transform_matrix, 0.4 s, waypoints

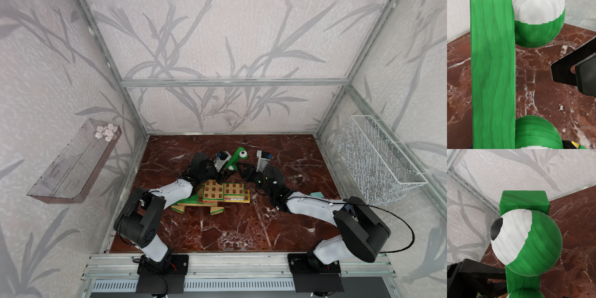R 357 -28 206, 79 59 -18, 35 -66 -66, 50. L 367 25 168, 46 -82 -34, -86 -50 5, 52. Camera -116 56 886, 64 0 -77, -1 -100 -1
right matrix: 0.507 0.349 0.788 0.357 -0.461 -0.663 0.590 -0.028 0.729 -0.662 -0.175 0.206; gripper: 0.050
left matrix: 0.211 -0.863 0.460 0.367 -0.270 -0.504 -0.820 0.025 0.939 0.049 -0.339 0.168; gripper: 0.052

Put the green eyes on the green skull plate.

right matrix: 0.508 0.347 0.788 0.390 -0.467 -0.658 0.591 -0.002 0.724 -0.668 -0.172 0.198
left matrix: 0.216 -0.861 0.461 0.367 -0.273 -0.507 -0.818 0.026 0.937 0.051 -0.345 0.167; gripper: 0.011
